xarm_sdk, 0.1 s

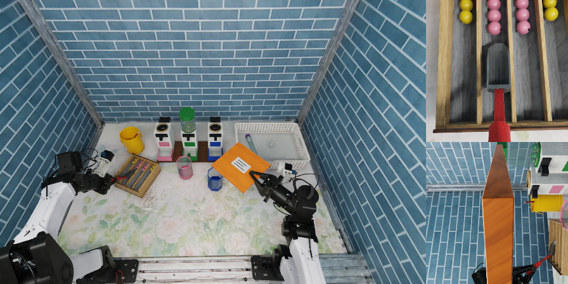R 249 -205 244, 71 71 1, 2 0 -100, 6. L 297 333 133, 54 -24 -81, -41 -91 -1, 14. Camera -120 -62 867, 64 -1 -77, -1 -100 0
right.set_servo_cartesian([249.0, -205.0, 243.9, -89.4, -0.8, -44.9])
right.set_gripper_position(54)
left.set_servo_cartesian([296.6, 333.1, 133.0, -179.5, -36.0, -24.6])
left.set_gripper_position(128)

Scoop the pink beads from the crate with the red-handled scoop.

right.set_servo_cartesian([249.0, -205.0, 244.0, -89.4, -0.9, -45.0])
right.set_gripper_position(0)
left.set_servo_cartesian([305.4, 336.0, 116.2, -179.0, -38.2, -23.6])
left.set_gripper_position(0)
